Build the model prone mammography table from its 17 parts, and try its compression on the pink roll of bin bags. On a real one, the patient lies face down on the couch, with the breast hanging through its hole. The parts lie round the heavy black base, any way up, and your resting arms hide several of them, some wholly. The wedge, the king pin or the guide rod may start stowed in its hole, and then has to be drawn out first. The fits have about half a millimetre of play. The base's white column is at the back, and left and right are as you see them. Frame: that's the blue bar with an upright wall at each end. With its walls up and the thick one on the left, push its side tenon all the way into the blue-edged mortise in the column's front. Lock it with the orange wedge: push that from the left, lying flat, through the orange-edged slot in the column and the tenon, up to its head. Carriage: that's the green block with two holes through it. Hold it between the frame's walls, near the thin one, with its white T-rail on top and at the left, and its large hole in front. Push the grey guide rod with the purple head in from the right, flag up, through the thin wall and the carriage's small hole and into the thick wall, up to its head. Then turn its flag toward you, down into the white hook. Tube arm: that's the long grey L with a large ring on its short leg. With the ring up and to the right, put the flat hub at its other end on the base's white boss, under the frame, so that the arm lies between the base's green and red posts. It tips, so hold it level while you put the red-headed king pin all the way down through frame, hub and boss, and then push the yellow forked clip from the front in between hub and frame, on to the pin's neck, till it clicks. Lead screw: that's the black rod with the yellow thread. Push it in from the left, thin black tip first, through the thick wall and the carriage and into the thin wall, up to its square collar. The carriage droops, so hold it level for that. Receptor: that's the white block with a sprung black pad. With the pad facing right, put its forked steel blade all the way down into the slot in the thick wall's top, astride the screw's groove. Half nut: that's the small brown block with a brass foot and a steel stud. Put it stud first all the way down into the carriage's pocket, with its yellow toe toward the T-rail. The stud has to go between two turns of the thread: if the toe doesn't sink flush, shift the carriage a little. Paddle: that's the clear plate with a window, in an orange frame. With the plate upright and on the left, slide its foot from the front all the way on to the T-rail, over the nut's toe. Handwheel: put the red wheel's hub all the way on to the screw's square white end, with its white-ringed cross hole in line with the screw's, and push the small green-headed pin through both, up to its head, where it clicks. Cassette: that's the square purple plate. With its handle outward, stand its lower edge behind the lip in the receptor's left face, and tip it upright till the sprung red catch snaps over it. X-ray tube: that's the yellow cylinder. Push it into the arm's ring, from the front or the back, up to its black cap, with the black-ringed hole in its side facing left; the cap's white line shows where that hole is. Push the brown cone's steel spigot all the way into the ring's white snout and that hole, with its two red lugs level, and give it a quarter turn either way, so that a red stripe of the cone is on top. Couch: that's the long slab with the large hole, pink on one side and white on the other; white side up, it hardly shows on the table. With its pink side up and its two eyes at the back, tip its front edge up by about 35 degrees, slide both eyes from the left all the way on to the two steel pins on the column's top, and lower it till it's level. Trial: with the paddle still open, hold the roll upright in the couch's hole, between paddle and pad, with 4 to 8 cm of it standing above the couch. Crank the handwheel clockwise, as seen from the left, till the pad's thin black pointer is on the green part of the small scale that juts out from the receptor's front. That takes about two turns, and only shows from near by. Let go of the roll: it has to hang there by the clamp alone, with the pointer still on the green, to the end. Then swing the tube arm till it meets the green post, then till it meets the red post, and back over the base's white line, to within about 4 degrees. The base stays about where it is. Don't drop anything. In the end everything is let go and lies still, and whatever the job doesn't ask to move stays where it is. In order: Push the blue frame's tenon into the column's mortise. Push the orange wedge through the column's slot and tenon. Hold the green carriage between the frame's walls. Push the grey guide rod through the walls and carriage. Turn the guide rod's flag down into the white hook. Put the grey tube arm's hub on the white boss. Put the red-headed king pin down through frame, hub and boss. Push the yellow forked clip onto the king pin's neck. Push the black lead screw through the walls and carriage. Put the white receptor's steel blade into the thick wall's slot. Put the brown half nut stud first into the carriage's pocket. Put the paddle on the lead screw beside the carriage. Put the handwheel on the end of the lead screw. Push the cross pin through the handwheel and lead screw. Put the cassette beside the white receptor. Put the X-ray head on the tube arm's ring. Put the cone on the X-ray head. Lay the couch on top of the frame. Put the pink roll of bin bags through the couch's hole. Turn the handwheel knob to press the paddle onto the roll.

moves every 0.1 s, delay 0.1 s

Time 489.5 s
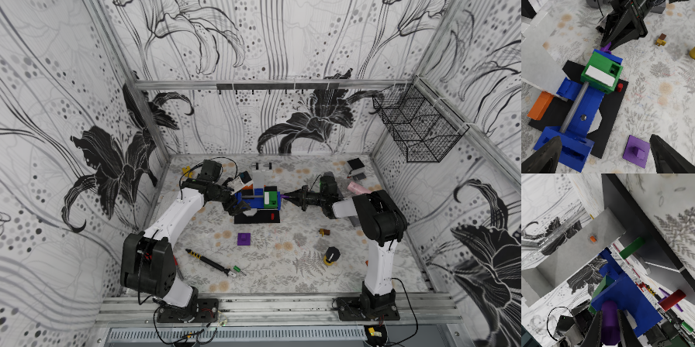C549 R524697391406522527501578438016 L484673371565571527538500408082

R499499500524500500490
R499499500524500500490
R499499500525500500490
R499499500525500500490
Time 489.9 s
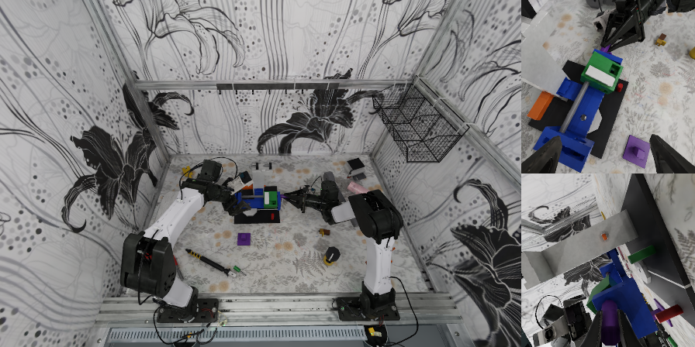C549 R524697391406516531500589455016 L484673371565571527538500408082

R499499500525500500490
R499499500525500500490
R499498500524500500490
R499498500524500499490
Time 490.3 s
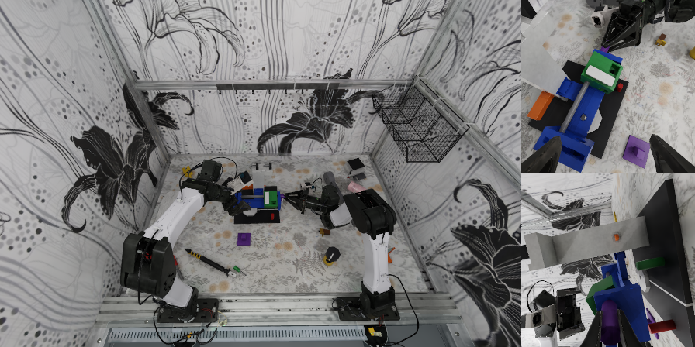C549 R525697391406508534499597477016 L484673371565571527538500408082

R499498500524501499490
R499498499518501499490
R499498499512500499490
R499499500506500499490
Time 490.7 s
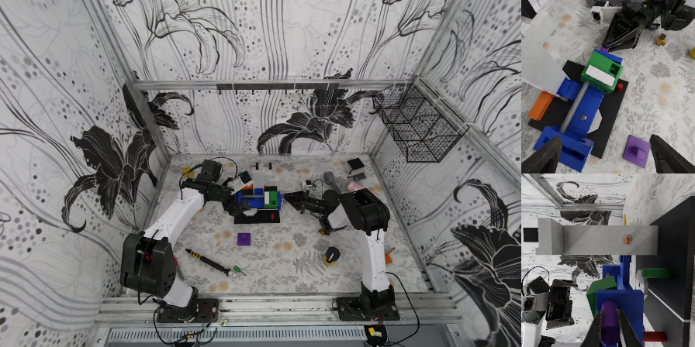C549 R525697392406500535499600498016 L484673371565571527538500408082

R499499500504500499490
R499499500504500499490
R499499500504500499490
R499500500501500500490
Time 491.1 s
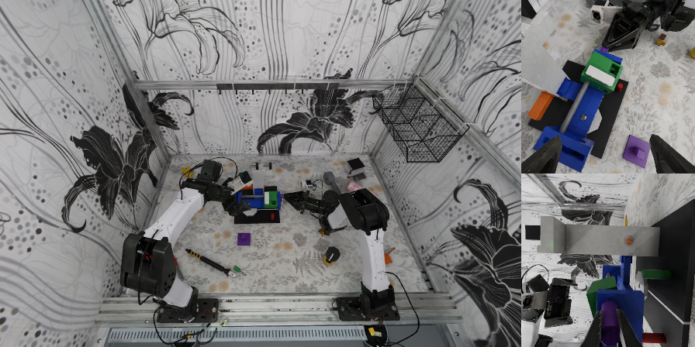C549 R525696391407499536499600501016 L484673371565571527538500408082

R500501500499500500490
R500501500499500500518
R500501500499500500518
R500501499499500500515
